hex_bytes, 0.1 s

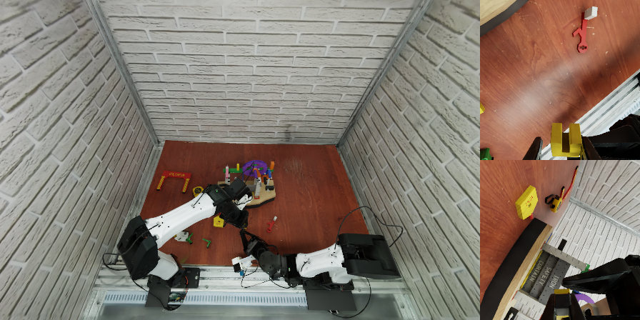R 27 787 247, -60 24 76, -48 -87 -10, 11. L 19 772 283, 39 92 -6, 79 -37 -49, 34. Camera 915, 1 79 62, 100 -2 0

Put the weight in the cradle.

800800800800800800FFF800800800800800800A43
